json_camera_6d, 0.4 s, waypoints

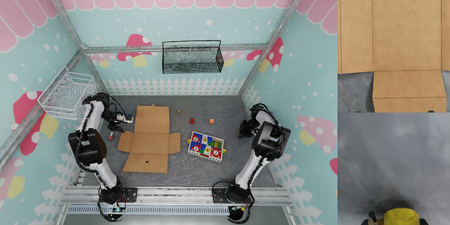R 490 148 952, -10 56 82, -34 75 -56, 43. L -272 88 846, 42 55 72, -6 81 -59, 56. Camera 881, -1 -59 -80
{"right": {"position": [0.490, 0.148, 0.952], "rotation": [0.933, 0.339, -0.117, -0.344, 0.754, -0.560], "gripper": 0.043}, "left": {"position": [-0.272, 0.088, 0.846], "rotation": [0.903, -0.204, -0.378, -0.063, 0.807, -0.587], "gripper": 0.056}}

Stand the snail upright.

{"right": {"position": [0.536, 0.109, 0.939], "rotation": [0.805, -0.219, -0.551, -0.140, 0.833, -0.536], "gripper": 0.038}, "left": {"position": [-0.272, 0.088, 0.846], "rotation": [0.903, -0.204, -0.378, -0.063, 0.807, -0.587], "gripper": 0.056}}
